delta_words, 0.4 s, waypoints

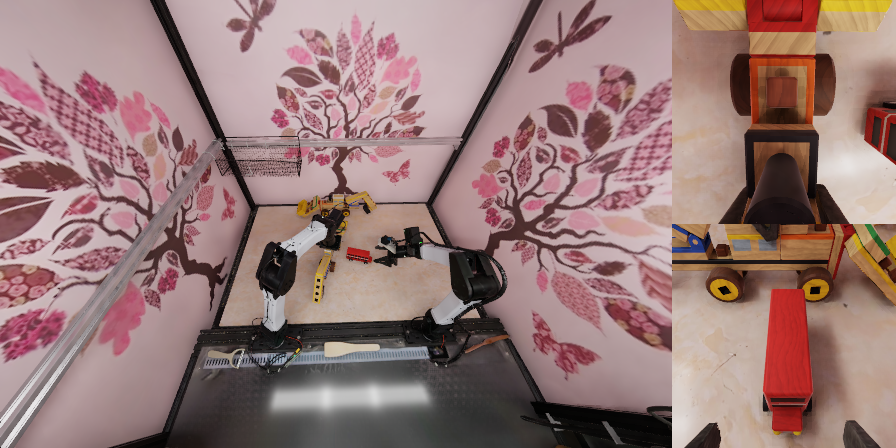R 201 785 469, -85 50 18, 21 0 98, 68. L -24 770 502, 5 97 25, 98 1 -22, 31. Camera 871, 0 77 64, 100 0 0

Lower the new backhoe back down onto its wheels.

R right 0 tipaway 0 open 1 L left 2 down 9 near 17 tipnear 3 tipleft 1 close 31
